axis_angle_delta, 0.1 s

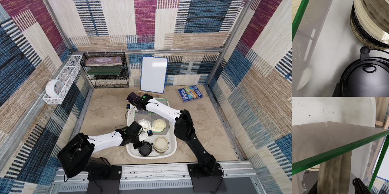R 398 55 133, 55 -9 -83, 83 -6 55, 40. L 177 69 37, 14 -48 -86, -96 -26 -1, 2. Camera -138 43 891, 64 0 -77, -3 -100 -2

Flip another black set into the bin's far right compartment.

right position: -1.1 0.2 2.2; rotation: 0.62 -0.77 -0.14 1.5; gripper: 4.1
left position: 0.0 0.0 1.1; rotation: 0.33 0.94 -0.02 0.9; gripper: 0.0
